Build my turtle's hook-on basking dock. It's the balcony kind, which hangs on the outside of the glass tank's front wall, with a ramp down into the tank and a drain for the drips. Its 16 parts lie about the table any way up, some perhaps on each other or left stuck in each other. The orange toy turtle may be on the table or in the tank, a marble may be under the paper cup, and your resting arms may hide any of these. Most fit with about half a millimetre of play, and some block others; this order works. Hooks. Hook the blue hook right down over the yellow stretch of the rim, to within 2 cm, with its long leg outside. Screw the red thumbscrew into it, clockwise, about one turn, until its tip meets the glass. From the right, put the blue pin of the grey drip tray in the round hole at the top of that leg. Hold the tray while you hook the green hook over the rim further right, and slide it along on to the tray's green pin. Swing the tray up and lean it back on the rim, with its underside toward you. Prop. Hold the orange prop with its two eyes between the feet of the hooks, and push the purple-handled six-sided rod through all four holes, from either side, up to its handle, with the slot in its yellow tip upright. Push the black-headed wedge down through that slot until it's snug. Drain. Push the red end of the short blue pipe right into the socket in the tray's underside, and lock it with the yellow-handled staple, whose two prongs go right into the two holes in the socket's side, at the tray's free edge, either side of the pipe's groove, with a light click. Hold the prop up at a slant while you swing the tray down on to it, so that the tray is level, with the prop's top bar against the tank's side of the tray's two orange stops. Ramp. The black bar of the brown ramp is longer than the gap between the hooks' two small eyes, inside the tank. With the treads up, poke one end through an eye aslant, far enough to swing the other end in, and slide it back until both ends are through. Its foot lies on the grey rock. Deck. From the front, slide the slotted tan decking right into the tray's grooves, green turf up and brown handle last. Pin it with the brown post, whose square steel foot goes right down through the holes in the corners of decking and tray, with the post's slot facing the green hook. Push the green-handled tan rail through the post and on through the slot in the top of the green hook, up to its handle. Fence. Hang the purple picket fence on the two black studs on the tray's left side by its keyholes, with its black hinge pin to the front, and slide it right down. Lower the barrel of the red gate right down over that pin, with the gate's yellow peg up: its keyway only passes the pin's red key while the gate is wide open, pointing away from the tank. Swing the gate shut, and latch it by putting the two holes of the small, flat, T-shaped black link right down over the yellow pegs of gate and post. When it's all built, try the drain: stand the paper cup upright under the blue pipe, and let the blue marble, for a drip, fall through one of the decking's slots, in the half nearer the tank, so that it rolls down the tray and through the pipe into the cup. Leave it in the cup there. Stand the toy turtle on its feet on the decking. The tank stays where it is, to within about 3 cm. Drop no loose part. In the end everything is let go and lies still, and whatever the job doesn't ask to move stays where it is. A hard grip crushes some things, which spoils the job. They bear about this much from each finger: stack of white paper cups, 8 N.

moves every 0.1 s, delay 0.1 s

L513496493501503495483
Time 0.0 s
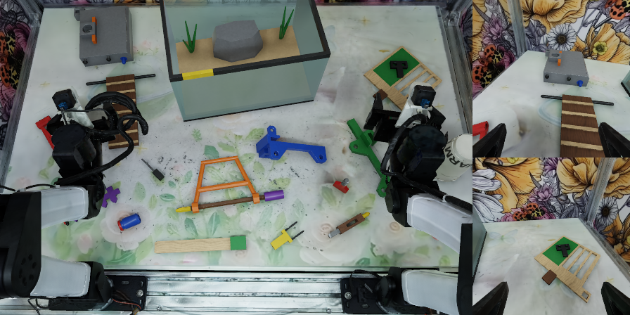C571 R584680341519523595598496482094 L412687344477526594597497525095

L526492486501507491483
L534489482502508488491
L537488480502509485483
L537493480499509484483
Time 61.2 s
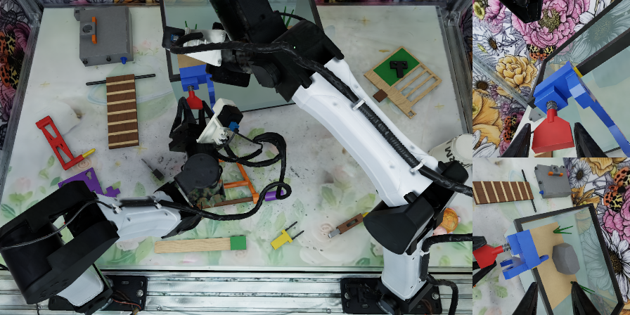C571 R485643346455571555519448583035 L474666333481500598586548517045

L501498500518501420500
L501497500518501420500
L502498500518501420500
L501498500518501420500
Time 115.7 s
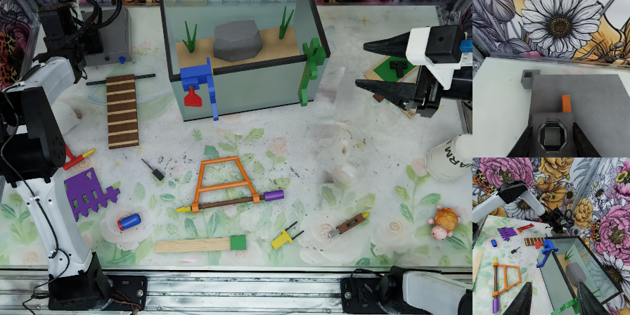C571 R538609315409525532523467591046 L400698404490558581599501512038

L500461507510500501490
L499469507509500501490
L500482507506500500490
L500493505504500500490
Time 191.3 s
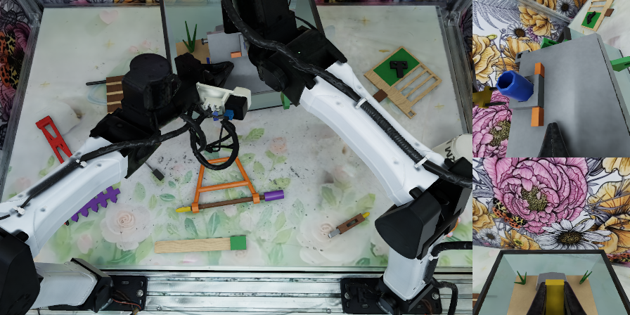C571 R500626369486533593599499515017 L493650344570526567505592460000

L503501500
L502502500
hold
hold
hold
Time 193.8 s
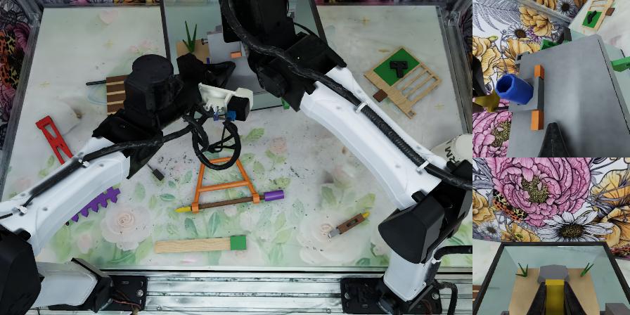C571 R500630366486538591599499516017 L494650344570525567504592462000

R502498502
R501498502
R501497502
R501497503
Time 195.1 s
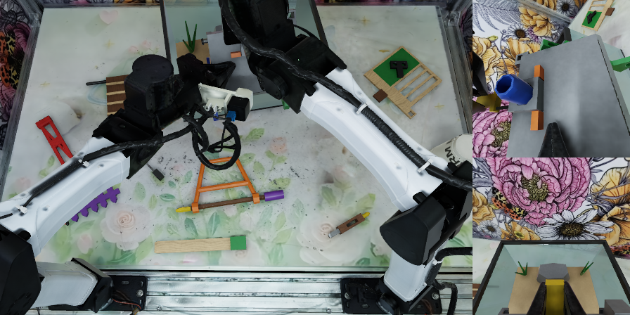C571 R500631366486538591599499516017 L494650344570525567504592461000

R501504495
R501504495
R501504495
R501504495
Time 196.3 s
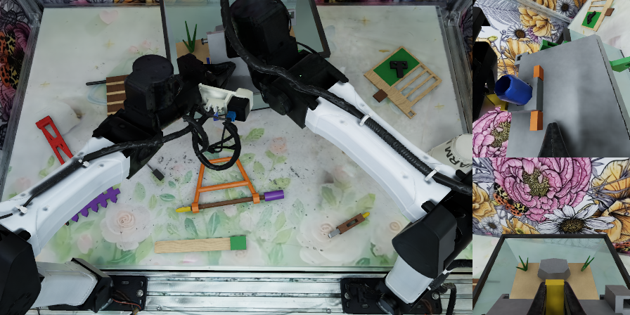C571 R501634362485537592599500517017 L494651344570525567504592461000

R501505496
R501504497
R501503498
R501502498
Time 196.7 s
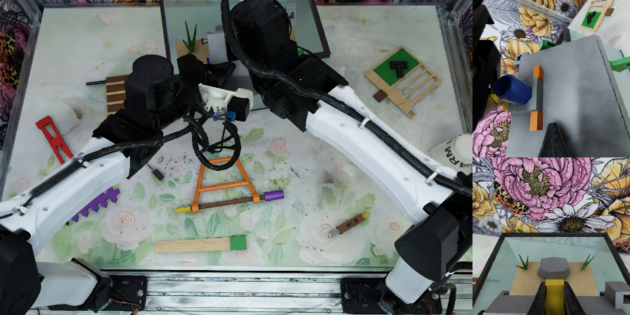C571 R501635362485537592599500517017 L494651344570525567504592461000

R501502498
R501502498
R501502498
hold
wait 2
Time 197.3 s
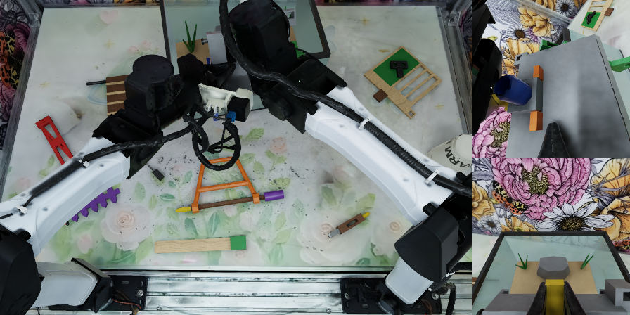C571 R501635361486537592599499516017 L494651343570525567504592461000

hold
R501501500500500500530
R501500500500500500530
R500500500500500500524
R500498501
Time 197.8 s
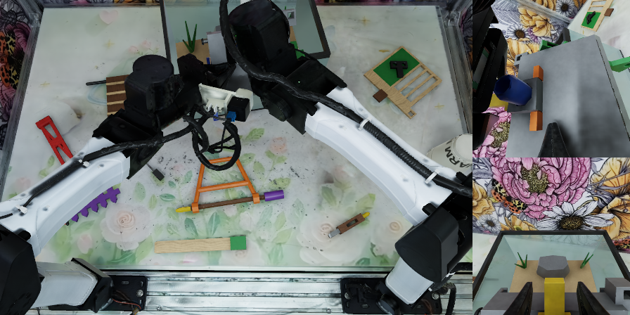C571 R501636361486538592599499516046 L494651343570525567504592461000

R500497501
R500497501
R501495494
R502493488
R504490479 L493497493
R505490475 L488495488
R506492477 L485493484
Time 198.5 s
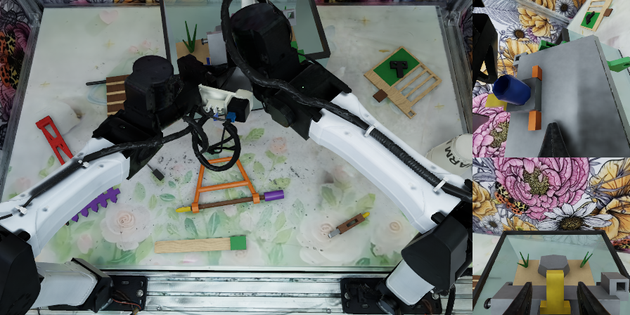C571 R501632356485536592599500516046 L493652342570528566503591459000

R505498485 L488487490
R503504493 L489480493504500497500
R502509498 L491477494506500497500
R500510500 L491475493507500496500
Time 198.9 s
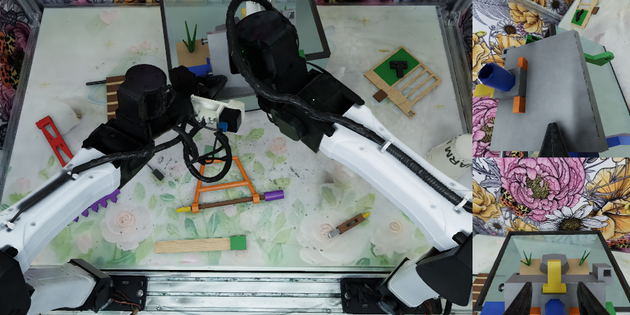C571 R502629352485535592599501516046 L489655338568532566501589455000

R500509500 L493474493507501496500
R499509500 L494474494507501496500
R499508500 L494475495507501496500
R499508500 L495475494507502496500
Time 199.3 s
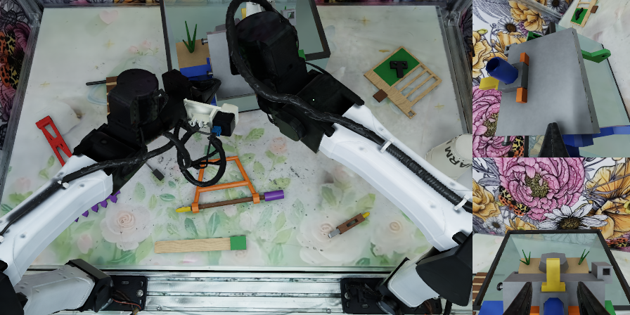C571 R503630352485536592599500516046 L486654336567532567502590456000

R499506500 L496476495507502496500
R499505501 L499476497507502496500
R499503501 L501477498507502496500
R499502501 L501478499507502496500
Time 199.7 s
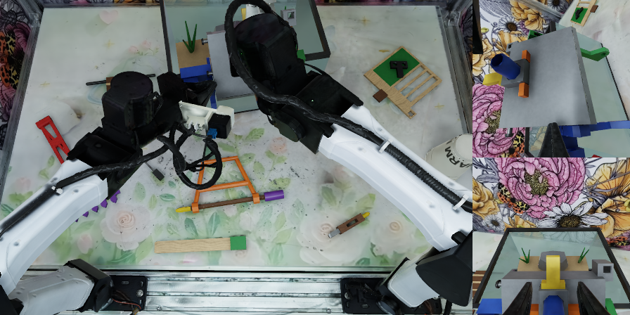C571 R503631352486537592599499516046 L485653335567532567502590455000

R499502501 L501477499507502496500
R499502501 L502477499507503496500
R499502501 L502478500507502497500
R499502501 L502482501506502497500
R499502501 L502487502505501498500
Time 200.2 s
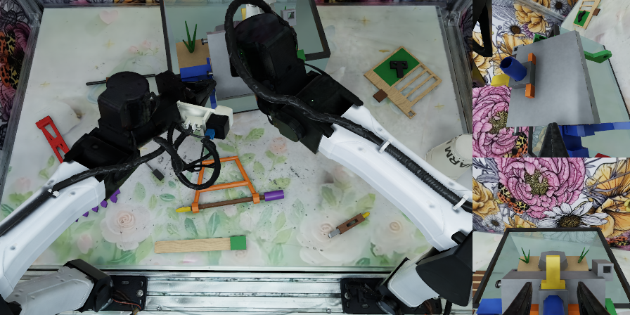C571 R503631352486537592599499516046 L485650335569529567503591458000

R499502501 L501490502504501499500
R499502501 L500493501
L500495501
L500496501
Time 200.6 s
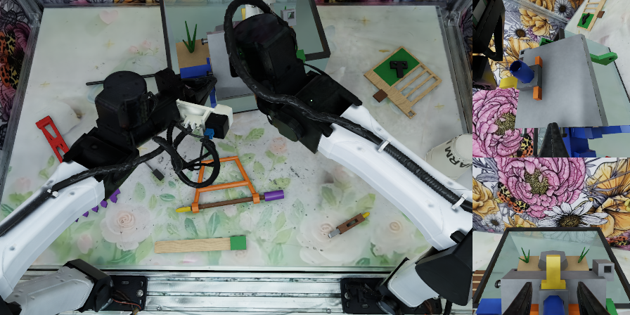C571 R502632352486537592599499516046 L485648335570526567504592461000

L500497501
L500498501
hold
hold
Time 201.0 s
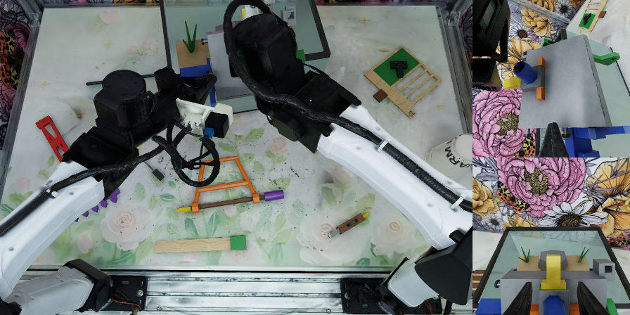C571 R502632352486537592599499516046 L485647335570525567504592461000

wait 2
R511496491500500500509 L488495493
R521493483500499500509 L476489487
R529490476500499499505 L468486481499500501500
R529484474500498499500 L467490477497501502500
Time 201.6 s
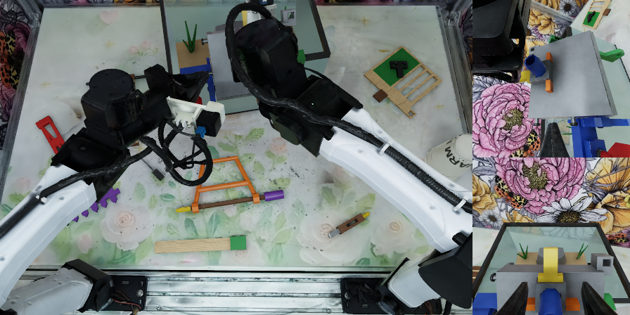C571 R506635348487540591599497516055 L478640334568521570507594465000

R523482475500496498500 L468500475494502503500
R518491477498495496500 L470506476492503503500
R511506480495492492500 L470505476492503503500
R505514482494490489500 L471503475493504502500
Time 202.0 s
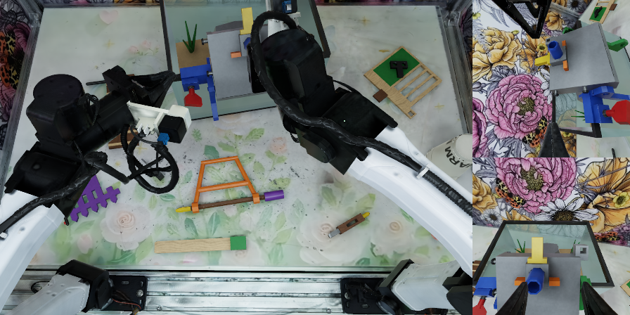C571 R511630342485540590598496518055 L466634328567521571507594466000

R501516483494489488500 L473501475493504502500
R497519482493487486500 L485503481494505501500
R495521480492485484500 L498508487494506501500
R491524478490483482500 L505514493493505501500
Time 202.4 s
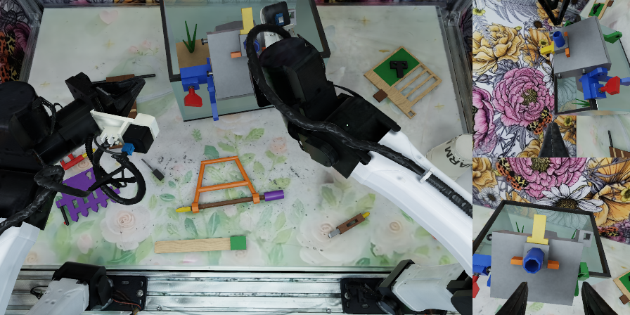C571 R511637339483549586595486527055 L458631323568521571505594466000

R490528477489481481500 L504515496494503501500
R489530478489481481500 L503513498495502501500
R487532480489480481500 L502511499495502500500
R486532480488480482500 L502510500496501500500
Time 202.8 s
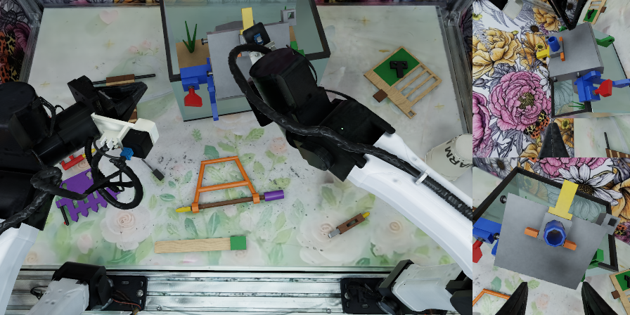C571 R508645333481561577586473543055 L458632322569524568504593464000

R486531479488479482500 L501508500497501500500
R486529479488479484500 L500505500
R486527478488479484500 L500504500
R486527478488479485500 L500503500
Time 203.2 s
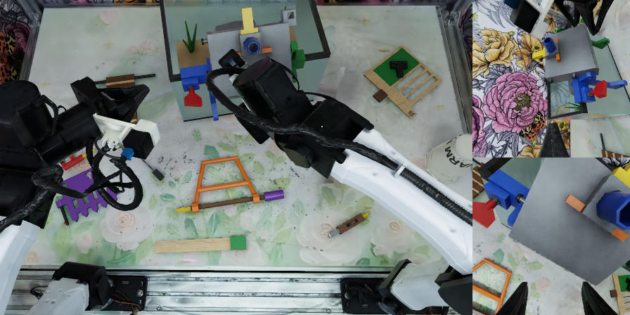C571 R504656328480574565572466561055 L459633322570525567504592462000

R486528478488478485500 L500503500
R487529477487478485500 L500503500
R487529477487478486500 L500503500
R487529477486478487500 L500503500
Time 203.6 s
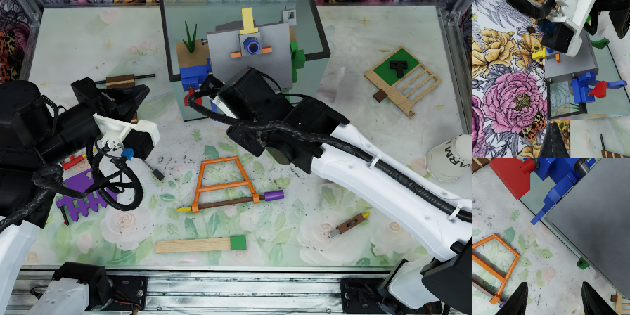C571 R500666323481584551554465576055 L459634322570525567504592461000

R487529476486478487500
R488529476485478487500
R488530474484477488500
R489530473484477488500
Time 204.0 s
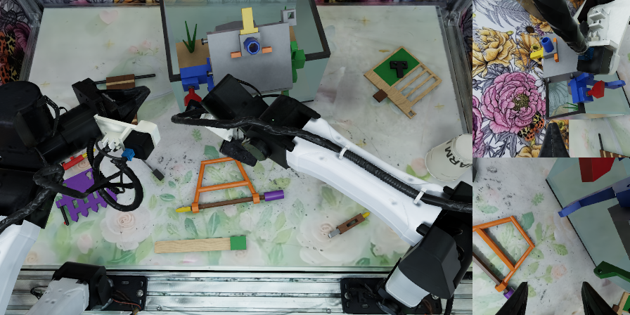C571 R496676318485592537535470589055 L459635322570526567503592461000

R489530473483477488500
R489530472483477489500
R489530472482478489500
R492529472482479490500
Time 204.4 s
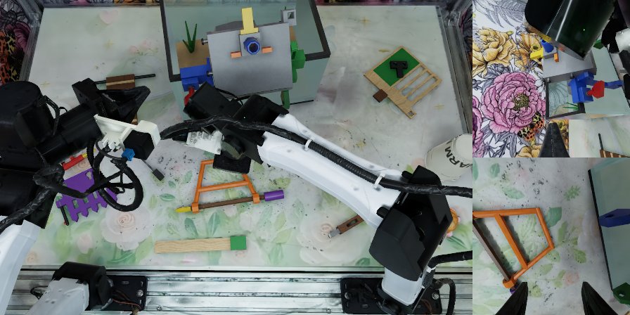C571 R491686313490597521514480597055 L459635322570526567503592461000

R493525474483481492500
R496520476485483493500
R499511480488488496500
R499508482489490497500
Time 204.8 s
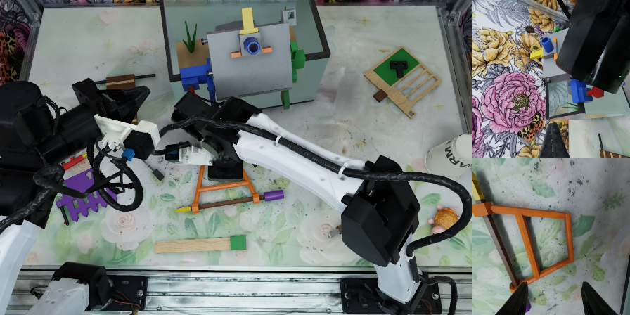C571 R488694309495599509498491600055 L459635322570526567503592461000

R500507483489491497500
R499508484490491497500
R499509483490492496500
R500509483490492496500
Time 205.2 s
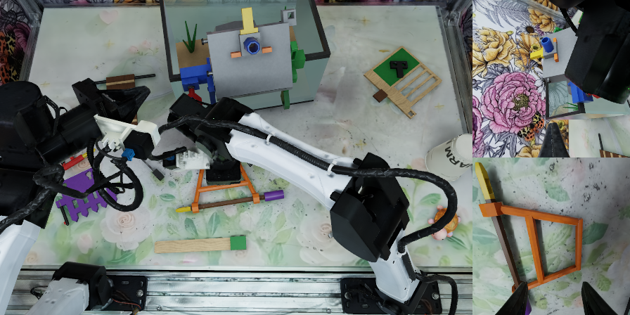C571 R487696307497600504493496600055 L459635322570526567503592461000

R500507484490493497500
R501507484490493497500
R502505485491494497500
R503503487492495498500
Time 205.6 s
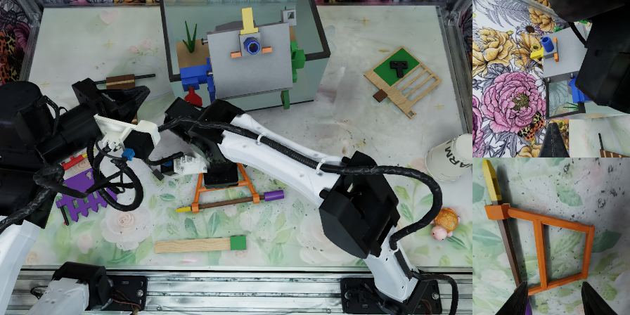C571 R486699306499600500488500599055 L459634322569526567503592461000

R503501487493496498500
R504500488493497499500
R504500489493497499500
R504500489493497499500
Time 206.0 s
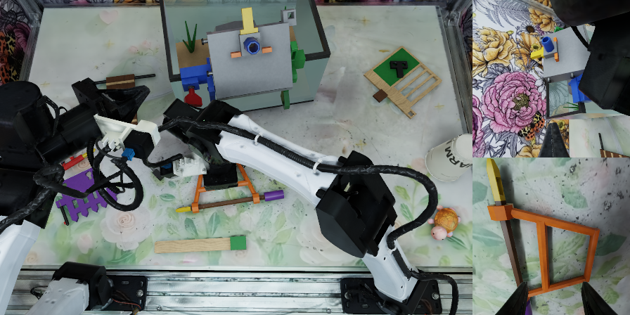C571 R486699305499600499487501599055 L459634322569526567504592461000

R503500491495498499500
R502500494496499499500
R502500497
hold
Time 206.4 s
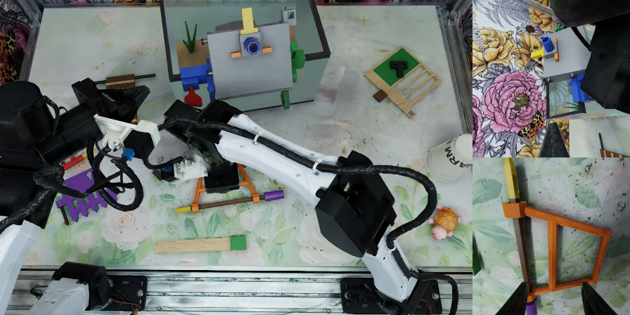C571 R486699302500600494485506599055 L459634322569526567504592461000

hold
hold
hold
hold
R500510501501500500485
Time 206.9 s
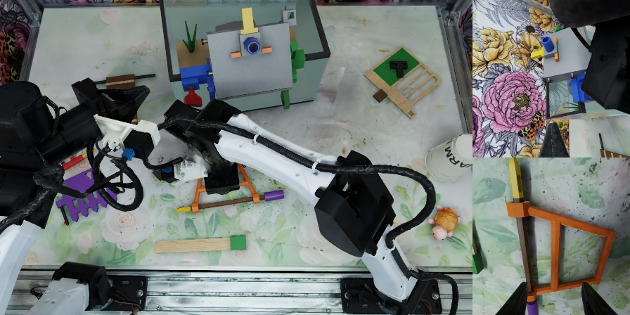C571 R487699302500600493484507599055 L459634322569526567504592461000

R500518500500500499485
R500524500500500499491
R500521501
R500519501
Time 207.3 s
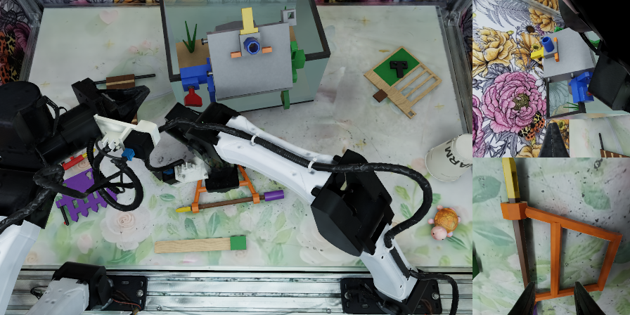C571 R487703302502600492485508598040 L459634322569526567504592461000

R499516501
R500516501
R500515501
R499512501
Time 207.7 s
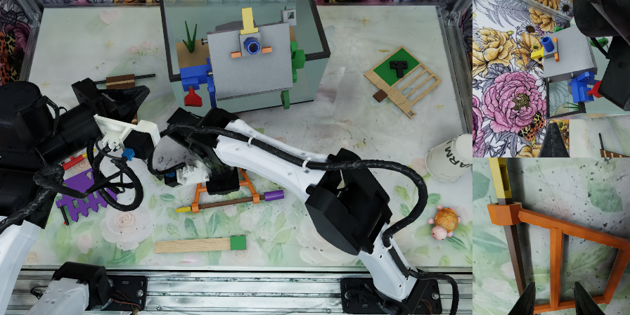C571 R487707302501600492485508598040 L459634322569526567504592461000

R499512500
R500513500
R501515499
R501513499
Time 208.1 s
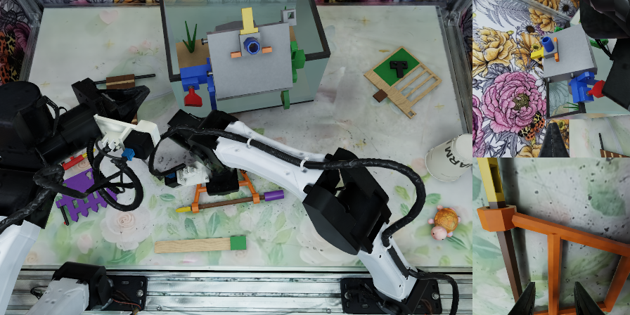C571 R487709302501600493484507599040 L459634322569526567504592461000

R501510499
R500507500
R500505499
R501505499
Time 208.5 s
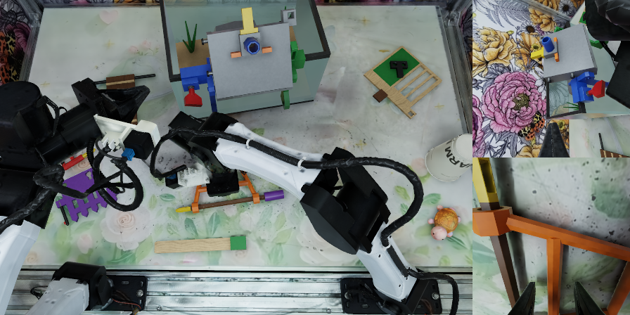C571 R487710302501600493484507599040 L459634322569526567504592461000

R501505499
R501505499
R500503499
hold
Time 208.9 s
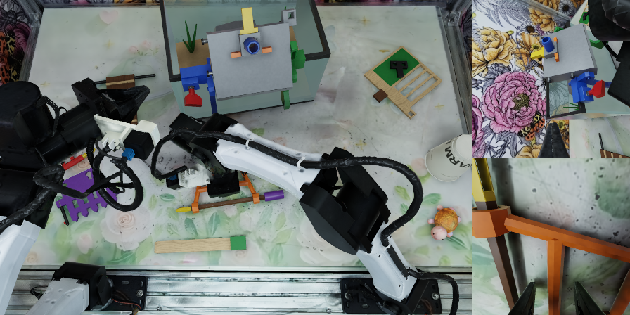C571 R487711302501600493484507599040 L459634322569526567504592461000

hold
hold
hold
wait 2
R501500501500500499461
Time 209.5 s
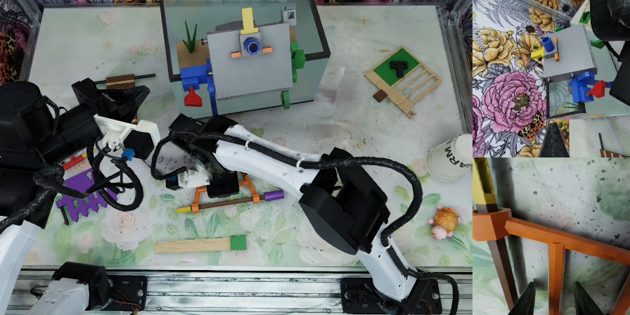C571 R487711302501600493484507598040 L459634322569526567504592461000

R501500501500500499461
R501500501500500499483
R501499501500500499489
R501499501500500499489
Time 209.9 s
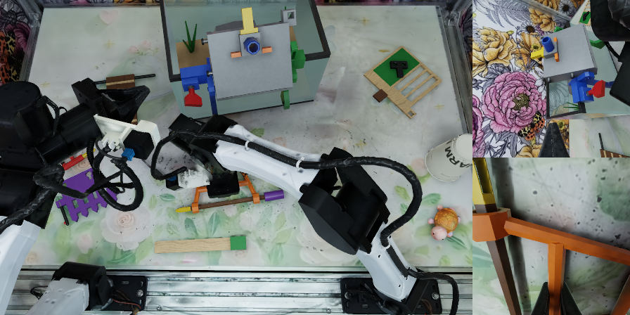C571 R487711302501600493484507598012 L459634322569526567504592461000

R501499500500500499489
R501490500
R501480500
R501465499
R500452499
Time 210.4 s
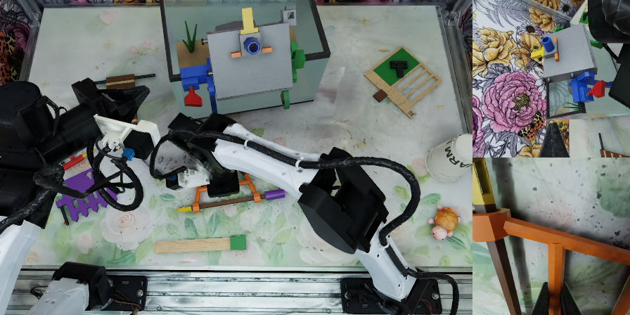C571 R487709302503600492484508598012 L459634322569526567504592461000

R500460499
R502472497
R504482496
R503485497
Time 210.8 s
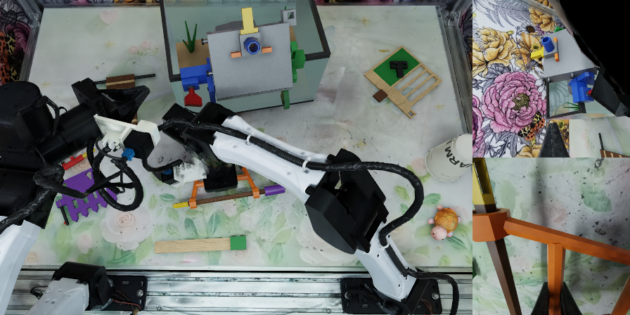C571 R487703302504600492485509598012 L459634322569526567504592461000

R500485499
R499485500501500503490
R499485500501500504490
R498486500501500504490
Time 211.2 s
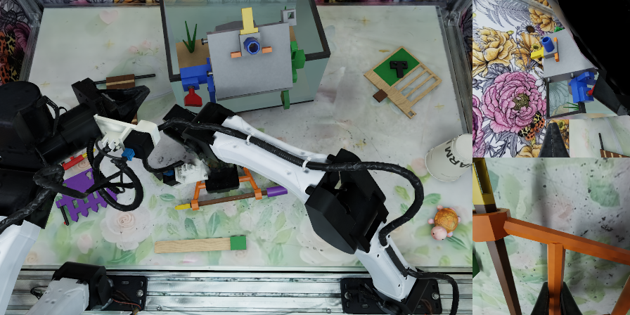C571 R488702301505599491485510598012 L459634322569526567504592461000

R497487501501500504490
R498493500
hold
R499502500
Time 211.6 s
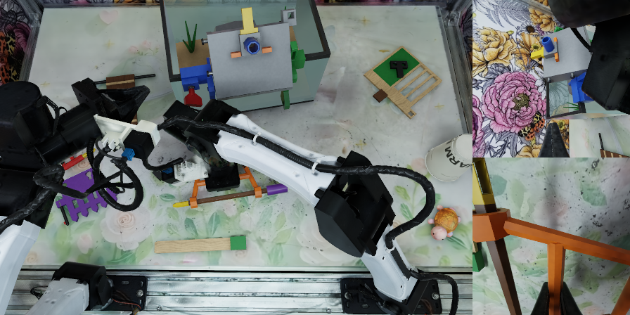C571 R487698302502600493484507599012 L459634322569526567504592461000

R499502500
R499502500
R499502500
R499502500
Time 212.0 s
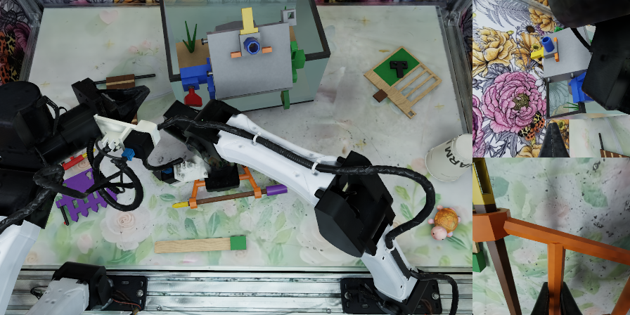C571 R487698301501600492484508598012 L459634322569526567504592461000

R500502501
R500502501
R500502501
R499502500
R503501498499507499490 L504505497493500496514
R507500496498515500490 L508510493486501492511
R511498495497522500490 L511515490480501488519
R514496493496526500490 L513519487476502487510
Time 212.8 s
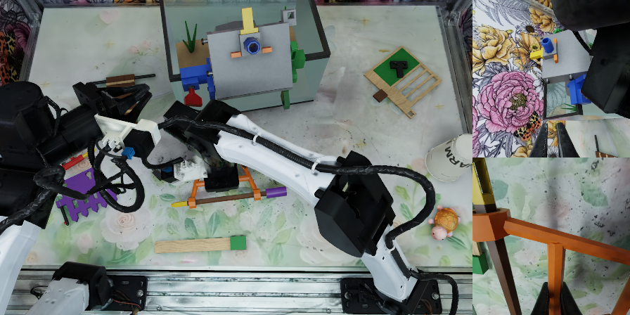C571 R488699300501599490493510599012 L460635321570527566509589454016

R514492495496529501490 L514521486474502486517
R512490496497530502490 L515522485473502486511
R512491496497530502490 L516523485472502486517
R511493495496530502490 L516524484471502486512
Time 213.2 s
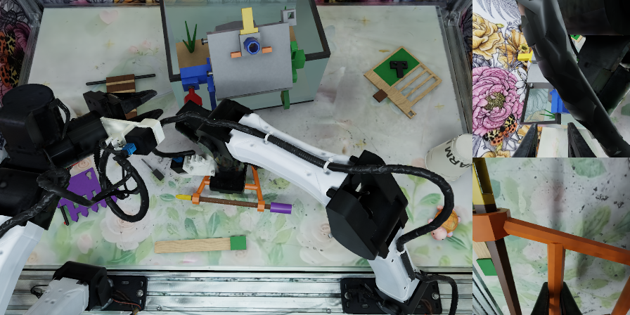C571 R492698298499599486519514597012 L464640317574532558518574436037

R511493496496530503490 L515523484471501487507
R511493497497530503490 L515523484471501488500
R511493498497530503490 L515522484471501488500
R510493498497530504490 L515522484471501489500
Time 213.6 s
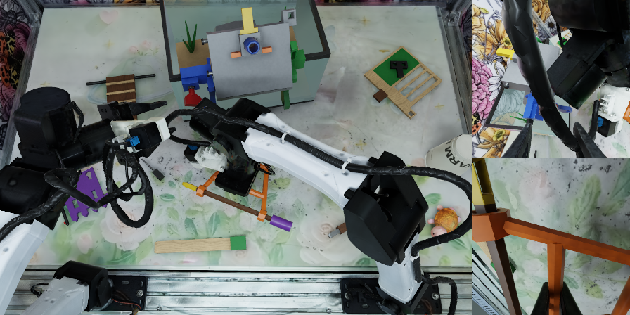C571 R497696297494598484544517588012 L468646313578537550526553419043

R509493499497530504490 L515522484471500489500
R509494499497530504490 L516521483470500490500
R508494500498530504490 L515520483470500490500
R508494500498530505490 L515520484470500491500
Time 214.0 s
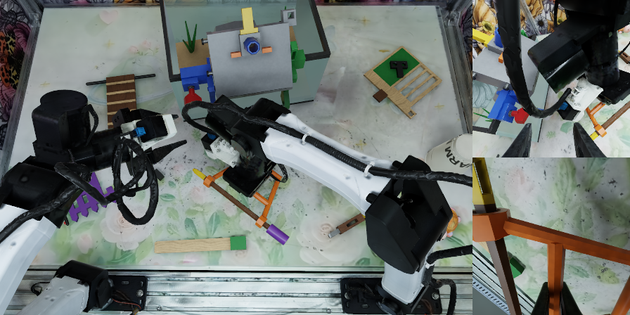C571 R501694296487598483566521572012 L472651309581542540531528409043

R509494501498530505490 L514520483470499491500
R508494502498530505490 L515521483470499492500
R508494504499530506490 L515520482470499493500
R507495504499530506490 L515519483470499493500
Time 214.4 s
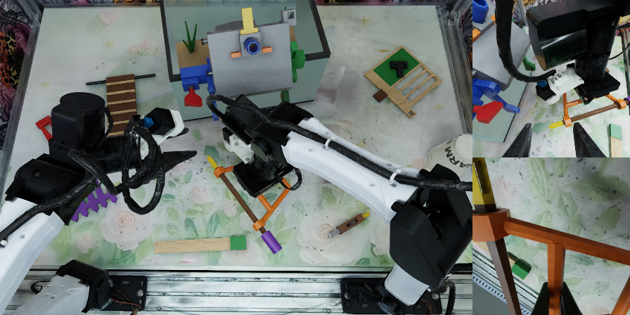C571 R504693295480597486583524550012 L476657305583546530534500406043

R508495505499530506490 L514519483470498494500
R507494506499530506490 L514519483470498495500
R507495507500530506490 L514519482470498495500
R507495507500530506490 L514519483470497496500
